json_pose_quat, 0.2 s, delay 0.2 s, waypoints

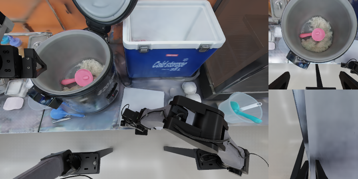R 158 14 23, -1 -1 -100, 99 -10 -1, 14. L 274 360 492, 45 1 -89, 1 -100 0, 92. Camera 73 68 782, 40 -3 -92, -3 -100 2
{"right": {"position": [0.158, 0.014, 0.023], "rotation": [0.001, 0.742, 0.670, -0.006], "gripper": 0.014}, "left": {"position": [0.274, 0.360, 0.492], "rotation": [0.003, -0.972, -0.005, -0.234], "gripper": 0.092}}

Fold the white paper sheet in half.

{"right": {"position": [0.157, 0.012, 0.023], "rotation": [-0.001, 0.743, 0.669, -0.008], "gripper": 0.000}}
